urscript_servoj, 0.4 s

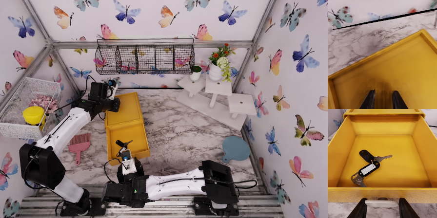R joints 91 102 75 -36 60 59, 146 83 189, 86 23 -45, 25 -97 0, 41. L joints -16 94 84 -34 0 0, 448 187 237, 70 -18 -70, -25 -97 -1, 21. Camera -117 -62 893, 62 0 -78, 0 -100 0
servoj([1.5963, 1.7716, 1.3004, -0.6237, 1.0526, 1.0228]) # right
rq_move(134) # right
servoj([-0.2855, 1.6465, 1.4602, -0.5879, -0.0068, -0.0058]) # left
rq_move(193) # left

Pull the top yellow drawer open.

servoj([1.5648, 1.6181, 1.2715, -0.5687, 0.9152, 0.7504]) # right
rq_move(102) # right
servoj([-0.2816, 1.6653, 1.4347, -0.6417, -0.0037, -0.0031]) # left
rq_move(196) # left
